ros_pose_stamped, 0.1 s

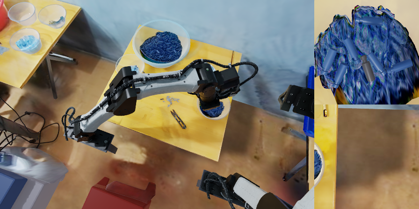R 275 -348 315, 48 3 -88, 3 -100 -1, 94. L 294 -135 99, 17 -26 -95, -85 -52 -1, 21. Camera -51 -36 797, 35 13 -93, 35 -94 0
right_pose: {position: {x: 0.2749, y: -0.3476, z: 0.3155}, orientation: {x: -0.969, y: -0.015, z: -0.247, w: 0.010}}
right_gripper: {position: 0.0940}
left_pose: {position: {x: 0.2945, y: -0.1349, z: 0.0989}, orientation: {x: 0.861, y: -0.482, z: 0.141, w: 0.074}}
left_gripper: {position: 0.0207}

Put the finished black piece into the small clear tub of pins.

right_pose: {position: {x: 0.2748, y: -0.3475, z: 0.3156}, orientation: {x: -0.969, y: -0.015, z: -0.247, w: 0.010}}
left_pose: {position: {x: 0.2905, y: -0.1313, z: 0.1403}, orientation: {x: 0.856, y: -0.482, z: 0.164, w: 0.094}}
left_gripper: {position: 0.0213}
